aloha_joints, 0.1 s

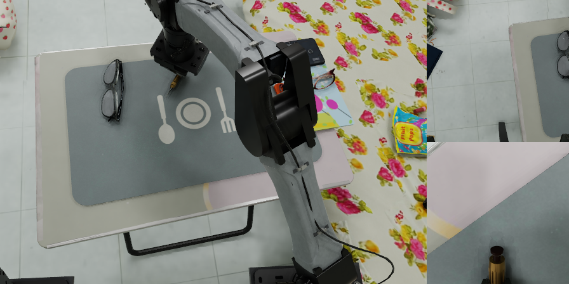R joints 28 144 127 -70 5 55, 450 -37 15, 10 -6 -99, -46 -89 0, 10. L joints 14 77 98 -83 7 10, 277 307 305, 48 -1 -88, 3 -100 3, 92. Camera -9 0 714, 38 -13 -92, -5 -99 12
[0.243, 1.347, 1.717, -1.456, 0.123, 0.177, 1.00, 0.493, 2.518, 2.224, -1.214, 0.096, 0.964, 0.11]

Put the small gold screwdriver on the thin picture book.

[0.243, 1.347, 1.717, -1.456, 0.123, 0.177, 1.00, 0.500, 2.460, 2.260, -1.257, 0.093, 0.964, 0.00]
